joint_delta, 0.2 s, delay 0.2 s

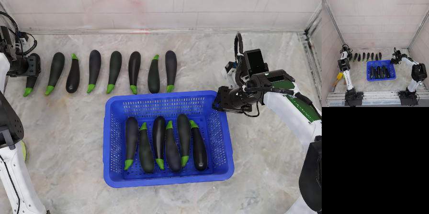R joints 11 104 77 -46 -20 13, 377 -173 103, 20 37 -91, -5 93 37, 31. L joints 19 147 128 -47 7 16, 566 474 25, 41 1 -91, -1 100 1, 48. Camera 0 7 883, 43 0 -90, -1 -100 0

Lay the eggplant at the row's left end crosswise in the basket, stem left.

R500505499501500502481 L498503501500499498483
